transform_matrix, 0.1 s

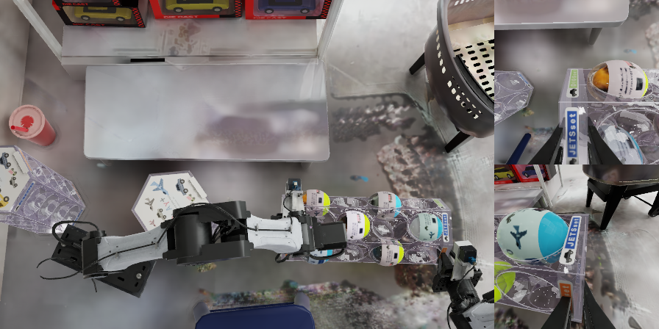R 326 -398 166, 73 45 -51, 48 -87 -8, 15. L 245 -33 201, 30 13 -95, 36 -93 -1, 29. Camera 49 -3 1544, 21 9 -97, 38 -92 0
right matrix: 0.486 0.479 0.731 0.326 0.185 -0.874 0.449 -0.398 0.854 -0.083 -0.514 0.166; gripper: 0.015
left matrix: 0.885 0.358 0.297 0.245 0.335 -0.934 0.126 -0.033 0.322 -0.012 -0.947 0.201; gripper: 0.029

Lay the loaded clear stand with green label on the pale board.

right matrix: 0.448 0.498 0.743 0.353 0.185 -0.864 0.468 -0.370 0.875 -0.072 -0.480 0.201; gripper: 0.000
left matrix: 0.876 0.359 0.323 0.268 0.337 -0.933 0.124 -0.009 0.345 0.001 -0.938 0.232; gripper: 0.018
